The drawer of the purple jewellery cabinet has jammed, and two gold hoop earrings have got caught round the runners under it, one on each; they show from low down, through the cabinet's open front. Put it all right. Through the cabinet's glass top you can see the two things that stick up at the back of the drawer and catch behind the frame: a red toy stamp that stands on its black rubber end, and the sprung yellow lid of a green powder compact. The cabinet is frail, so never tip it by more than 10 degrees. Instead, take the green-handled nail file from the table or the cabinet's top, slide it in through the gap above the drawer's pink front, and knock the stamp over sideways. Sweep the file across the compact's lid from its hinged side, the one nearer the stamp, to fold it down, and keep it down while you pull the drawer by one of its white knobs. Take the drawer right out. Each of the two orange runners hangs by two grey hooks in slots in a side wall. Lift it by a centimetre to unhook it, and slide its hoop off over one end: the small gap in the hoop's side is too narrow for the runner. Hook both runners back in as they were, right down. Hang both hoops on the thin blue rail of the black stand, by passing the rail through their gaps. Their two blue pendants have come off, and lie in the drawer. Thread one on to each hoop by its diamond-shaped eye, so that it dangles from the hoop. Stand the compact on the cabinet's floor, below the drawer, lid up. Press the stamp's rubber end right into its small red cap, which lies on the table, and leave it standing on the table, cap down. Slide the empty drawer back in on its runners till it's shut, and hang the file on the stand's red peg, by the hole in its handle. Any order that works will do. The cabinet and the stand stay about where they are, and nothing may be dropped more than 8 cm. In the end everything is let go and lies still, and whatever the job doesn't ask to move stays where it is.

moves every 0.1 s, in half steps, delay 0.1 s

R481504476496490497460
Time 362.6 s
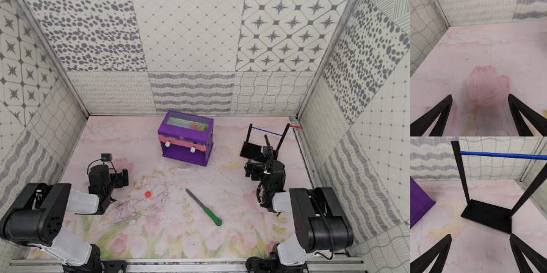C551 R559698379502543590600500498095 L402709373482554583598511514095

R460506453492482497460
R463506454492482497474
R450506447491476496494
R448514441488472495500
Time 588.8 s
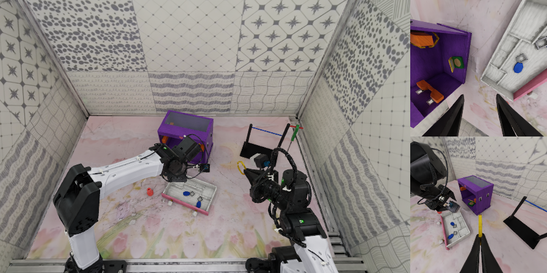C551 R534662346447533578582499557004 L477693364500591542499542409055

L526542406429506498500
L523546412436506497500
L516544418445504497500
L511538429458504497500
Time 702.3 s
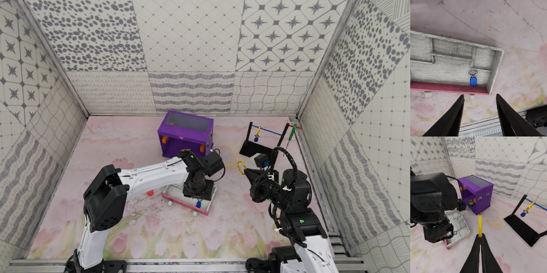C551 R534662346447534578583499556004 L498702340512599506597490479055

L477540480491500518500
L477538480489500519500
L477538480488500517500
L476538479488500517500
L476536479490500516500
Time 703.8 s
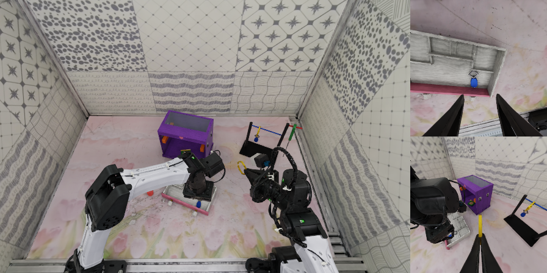C551 R534662346447534578583499556004 L498704340510599506597491479055

L499494498
L499494498
L499494498
L501494497
L501494497
L501494497
L499494498
L499494498
L499494498
L499494498
L499494498
L500494500
L500496500
L500496500
L500496500
L500496500
L500496500
L500496500
L500496500
L499496498
L499496498
L495500496499500503500
L491504491497500504500
L487508488496500506500
L485512488496498509500
L483516484494498510500
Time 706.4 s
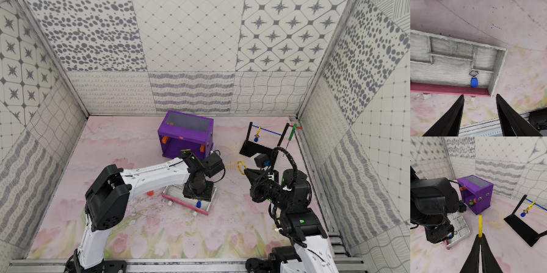C551 R534662346447534578583499556004 L497704340510599505597491479055

L480520483493500513500
L483520484494500510500
L486520487494500510500
L489518488496500509500
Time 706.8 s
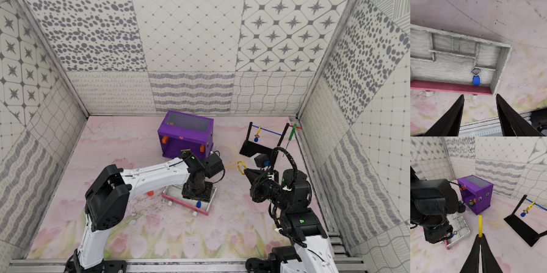C551 R534662346447534578583499556004 L496704339508600504597493479055

L490518489496500506500
L493518490496500506500
L491518491496498506500
L491516491496498506500
L492516493496498506500
L492516493496498506500
L492516493496500506500
L494516492496500506500
L494516492496498506500
L494516492496498506500
L495516494496500506500
L495516494496500506500
L495516494498500505500
L495516494
L495516494
L494516492496500506500
L494516492496500506500
L494516492496500506500
L495516494496500506500
L495516494498500505500
L495516494
L495516494
L495516494496500506500
L494516492496500506500
L494516492496500506500
L495516494498500505500
L495516494
L495516494498500505500
L494516492496500506500
L492516493496500506500
L492516493496500506500
L495516494496500506500
L495516494498498505500
L495516494498498505500
L494522492496498506500
L491528491496500509500
L489532488494500510500
L487538488493498513500
L487536488495498512500
L487536488495498512500
L490532489494500510500
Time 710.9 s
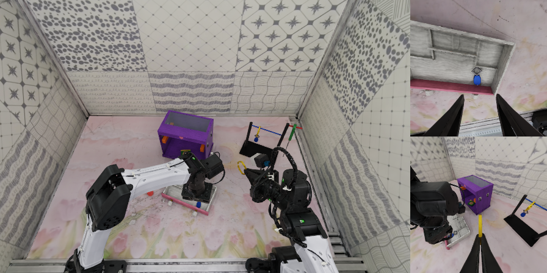C551 R534662346447534578583499556004 L496705339507600503598494479055

L488532490494500510500
L488532490494500510500
L488532490496500509500
L490530489496500509500
L488530490494500510500
L491528491496500509500
L491528491496500509500
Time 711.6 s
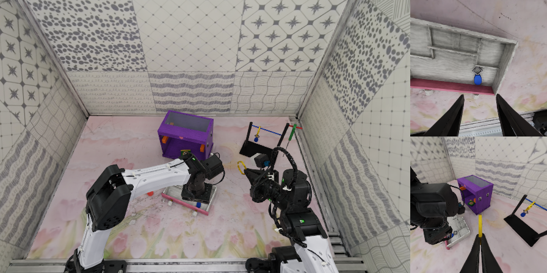C551 R534662346447534578583499556004 L495706338506600503598495479055

L492528493496500509500
L492528493496500509500
L492528493496500509500
L492528493496500509500
L492528493496500509500
L495524494497500508500
L495514496
L496504497
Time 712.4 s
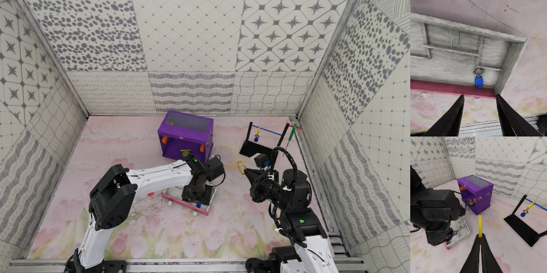C551 R534662346447534578583499556004 L495709338503600501598497478055

L497502499
L497500499
L497500499
L497500499
L496502497
L496502497
L496502497
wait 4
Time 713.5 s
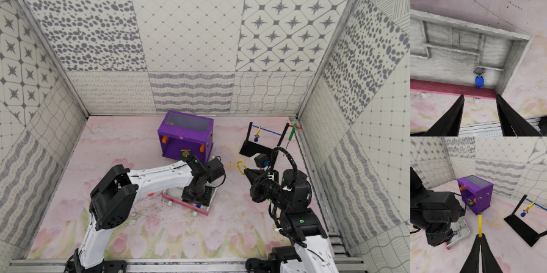C551 R534662346447534578583499556004 L494710337502600501598498479055

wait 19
L502492504501500497500
L503488505
L505484506502500495500
L507478510501500493500
L507478510501500493500
L508478507501500493500
L510478506501500493500
L510478506501500493500
L510480506501500493500
L510480506501500493500
L510480506501500493500
L510480506501500493500
L510480506501500493500
L510480506501500493500
L507484505
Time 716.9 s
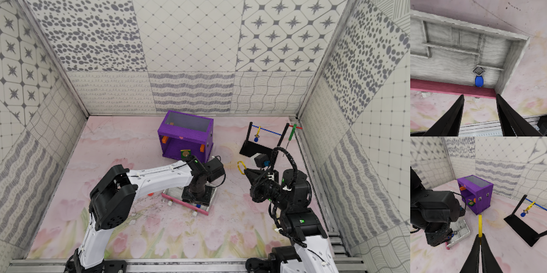C551 R534662346447534578583499556004 L495709337503600501598497479055

L501492502
hold
L496504500
L497504499
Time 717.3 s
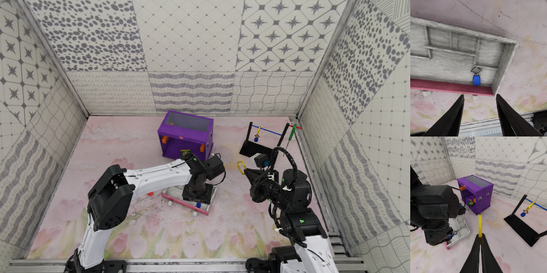C551 R534662346447534578583499556004 L496706338506600502598495479055

L497504499
L497504499
L497504499
L497504499
L497504499
L497504499
L497504499
L496520502500500504473
L497534504498498505473
L496546506497498508484
L494556505498496510500
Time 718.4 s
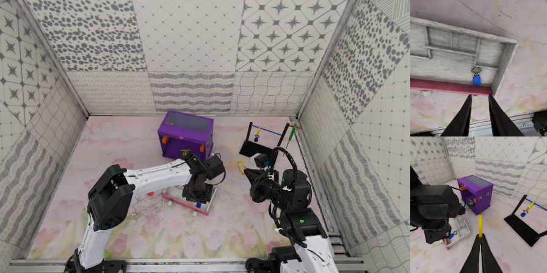C551 R534662346447534578583499556004 L496707338506600502598495479029

L496562505496496511500
L495560503498496510500
L492556502498498510500
L492552502498498510500
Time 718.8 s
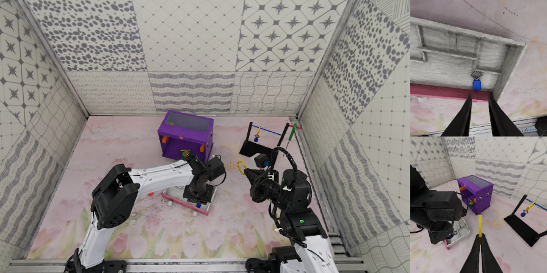C551 R534662346447534578583499556004 L496710339505600501598496480029

L491554500498498510500
L489556501498498510500
L489554501498498510500
L488548499498498510500
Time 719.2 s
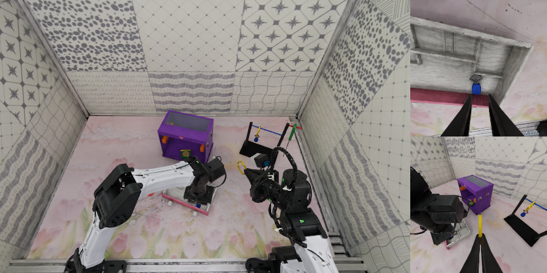C551 R534662346447534578583499556004 L496713339504600501598496480029

L488542499500498509500
L488538499500498509500
L488536499497498508500
L490534498497498508500
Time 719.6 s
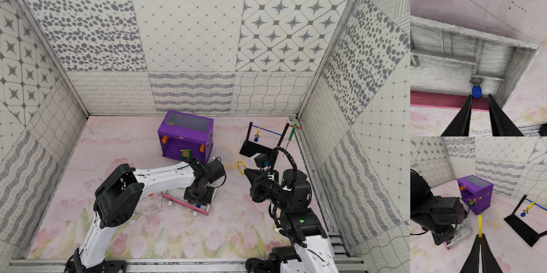C551 R534662346447534578583499556004 L496714339504600501598496480029

L490534498497498508500
L490534498497498508500
L489534496497498508500
L489534496497498508500
L489534496497498508500
L490534498497498508500
L489534496497498508500
L489532496499498507500
L492526497499498507500
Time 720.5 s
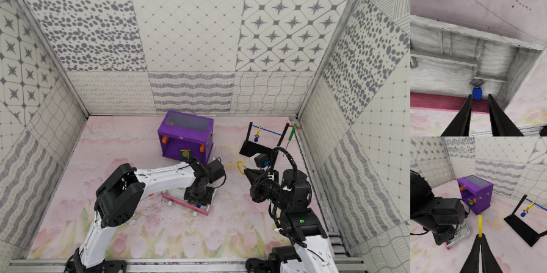C551 R534662346447534578583499556004 L496715339503600501598497480029

L493524499499498507500
L493522499501498506500
L493520499501498506500
L495520498500498504500
L495520498498498505500
L495520498498498505500
L495520498498498505500
L495520498498498505500
L495520498498498505500
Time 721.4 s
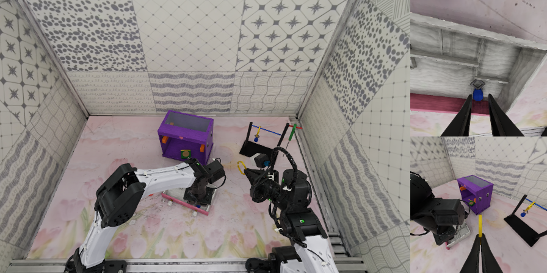C551 R534662346447534578583499556004 L496716339503600501598497480029

L495518498
L496512500
L498504501
hold
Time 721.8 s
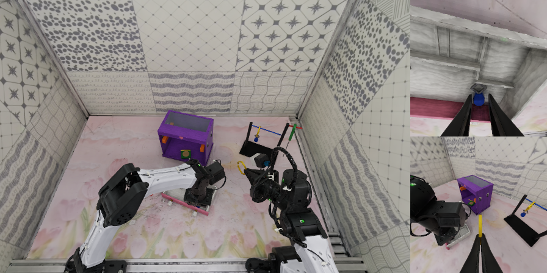C551 R534662346447534578583499556004 L495718339501600500598499480029

hold
L498502501503500501495
L498502501503500501495
L498502501501500502492
L497502499501500502492
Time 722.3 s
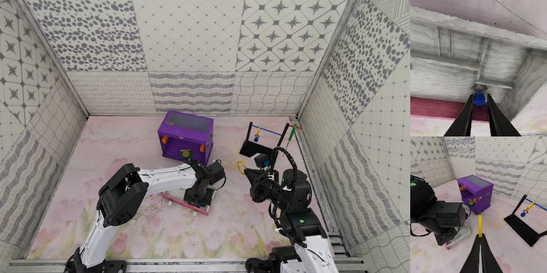C551 R534662346447534578583499556004 L495718339501600500598499480023

L499500498501500502492
L499502498500500500492
L499502498500500500495
L499500498500500500495
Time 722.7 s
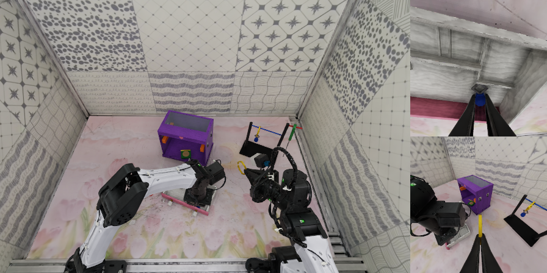C551 R534662346447534578583499556004 L495718339501600500598499481017

L499500498500500500506
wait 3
R477516507502490504496 L498474496
R453532513504480507496 L496448497
R429546518505472511496 L481426503500496500500
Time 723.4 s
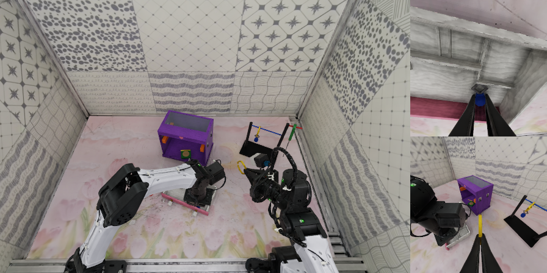C551 R533663346446533577582499558004 L495718339501600500598499481017

R419550521507466514496 L467406510499492498500
R427528519514470518496 L459402512500490496500
R428512521519470520496 L447402516499486494500
R425504520523468522496 L439410513498484492500
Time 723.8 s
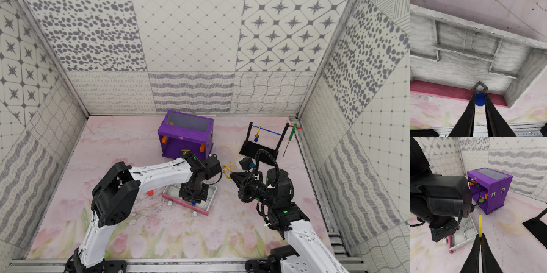C551 R523676349434534567572505569004 L490710340499600499599501484017

R426500517522468520496 L437422508496486493500
R423500517523468522496 L430430504495486494500
R422504515521466523496 L428434500493486495500
R425500511523468522496 L432438499493488495500
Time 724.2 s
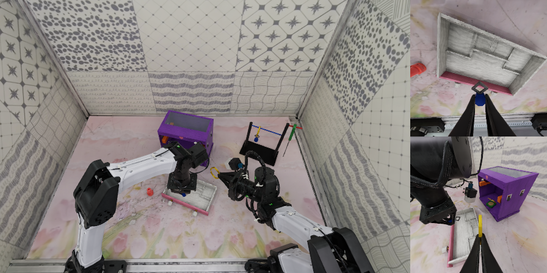C551 R512683353423528557561509579004 L480701344501600498600499495017

R425502511523466522496 L440440497493490495500
R420496514525466523496 L447444493493492495500
R425490516525468523496 L457452490493496495500
R422488515523468524496 L474462489495500494500
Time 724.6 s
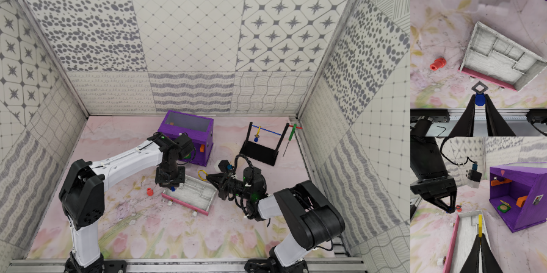C551 R501691356413521545548511587004 L470695346501600495600499503017

R421490513523468524496 L487470488497502495500
R432490508519472520496 L498474487499504494500
R437492503513478516496 L501476488501504493500
R443486498510482511496 L501476488501504493500
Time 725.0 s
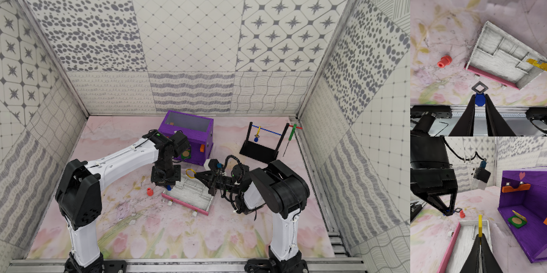C551 R490693359406510534535508593004 L467693346501600493600499505017

R448490499506486508496 L502476490501504493500
R455498496502488504496 L502476490502504495500
R463506494499492503496 L502476490502504495500
R468510494496492502496 L502476490502504495500
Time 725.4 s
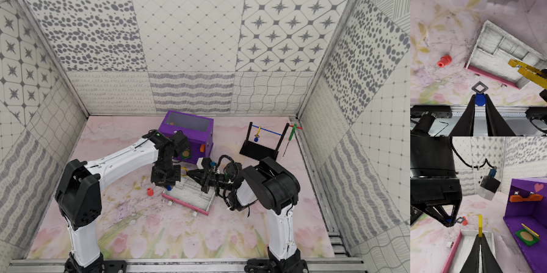C551 R482691360404505528528504596004 L467693346501600493600499505017

R470512495496494500496 L502476490502504495500
R477510498496496500496 L500476491502504495500
R482508491496494500496 L501478493502504495500
R486512487495490498496 L502486495
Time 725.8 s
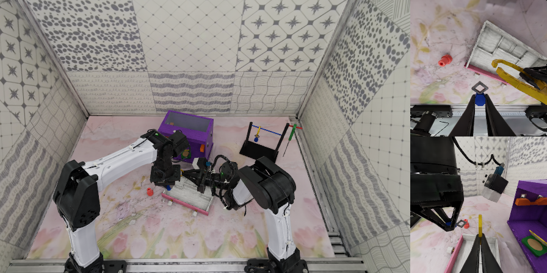C551 R478690359403504525525504597004 L467692346502600494600498504017

R488516481493488499496 L502494495
R489516479493486499496 L503496496
R491516482493488499496 L501496497
R491514487495492498496 L501496497
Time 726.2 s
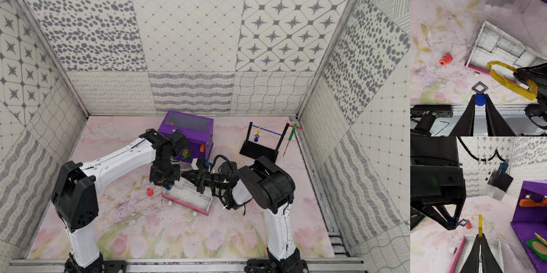C551 R478690358402503521521504598004 L467691346503600494600497504017

R493512490495494498496 L503496496
R494512492495496498496 L503496496
R494512492495496498496 L503496496
R493512495 L501496497
R493512495 L501496497
R495512494 L501496497
R495512494495496498496 L501496497
R495512494495496498496 L501496497
R495514494495498498496 L501496497
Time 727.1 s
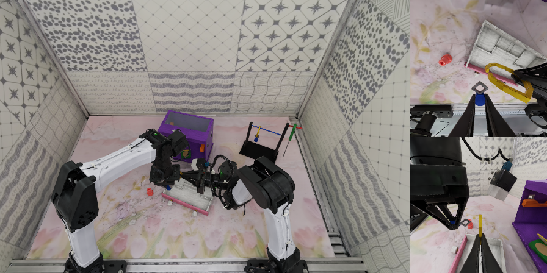C551 R477690357402503519519504598004 L467691346503600494600497503017

R495514494
R495512494
R495512494
R495512494
R495514494
R495514494
R495512496
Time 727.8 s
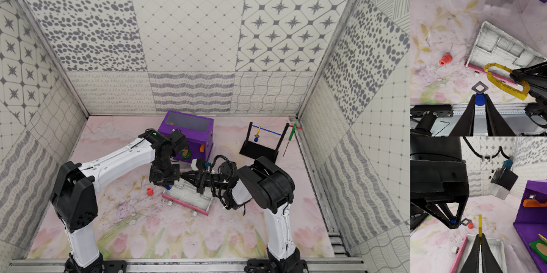C551 R477690357402503519519505598004 L467690345503600494600497503017

R496512497
R497512499
R497512499
R496512497
R497512499
R497512499
R497512499
R496512497
R496512497
R497510499
R497508499
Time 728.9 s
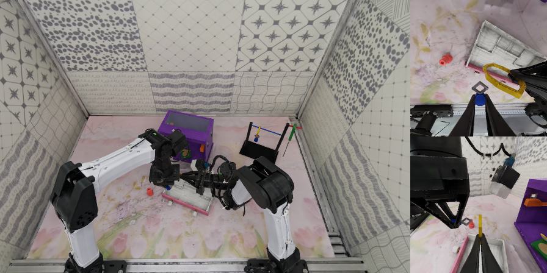C551 R477691357402504518518505598004 L467690345503600494600497503017

R499508498
R500508500
R498508501
R499508498
R500508500
R498508501
R498508501
R499508498
R499508498
R500506500
R498508496497498499496
R498508492497494499496 L502500499
R496508488496492497496 L504500498
R497508486497490499496 L504500498
R497508486497490499496 L504500498
R497506486497490499496 L504500498
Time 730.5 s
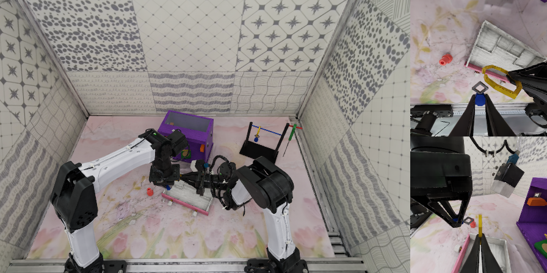C551 R477692356401504516516506599004 L467690345503600494600497503017

R496506488497492499496
R498506492497494499496
R497506495
R498506496
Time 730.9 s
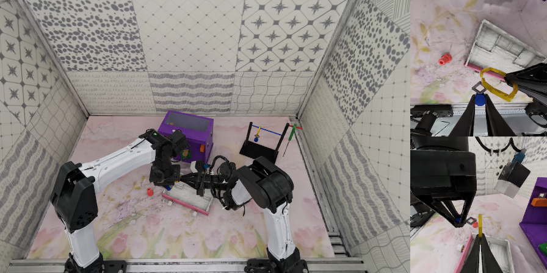C551 R476692354401504513513506599004 L467690345503600494600497503017

R498506496
R499506498
R499506498
R499506498
R499506498
R499506498
R499506498
R499506498
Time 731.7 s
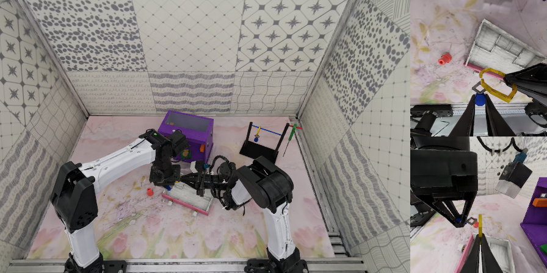C551 R476692354401504512512506599004 L468690345504600494600497503017

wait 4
R499500498
R499498494500496500496
R497498490500494500496
R498498487500492500496
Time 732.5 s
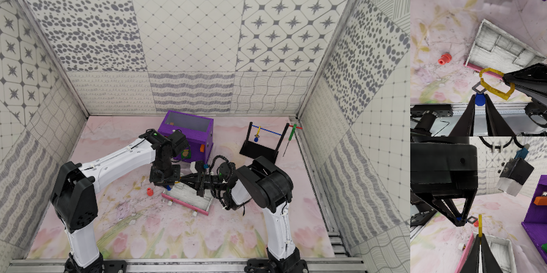C551 R476692354401505511511507599004 L468690345504600494600497503017

R497496486500490500496
R498496483501490502496
R499496480501488502496
R498496479501488502496
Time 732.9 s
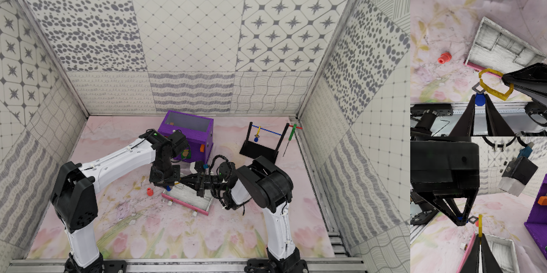C551 R476692353401505509509508599004 L467690344503600493600497503017

R499496480503488501496
R500496482503490501496 L500500504
R498496483503490501496 L501500506
R498496483501490502496 L501500506
